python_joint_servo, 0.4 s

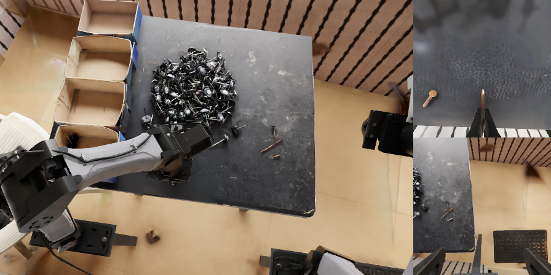R joints -14 76 99 -84 -5 -11, 274 -357 317, 48 -1 -88, -3 -100 0, 92. L joints -51 103 63 -51 1 -53, 194 77 25, -1 2 -100, 3 -100 -2, 2. Camera 15 -39 903, 32 4 -95, 14 -99 0
right.servo_j([-0.240, 1.328, 1.727, -1.471, -0.090, -0.185])
right.gripper.move(0.092)
left.servo_j([-0.890, 1.805, 1.108, -0.883, 0.015, -0.923])
left.gripper.move(0.002)

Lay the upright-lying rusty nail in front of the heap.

left.servo_j([-0.889, 1.791, 1.109, -0.840, 0.017, -0.895])
left.gripper.move(0.000)
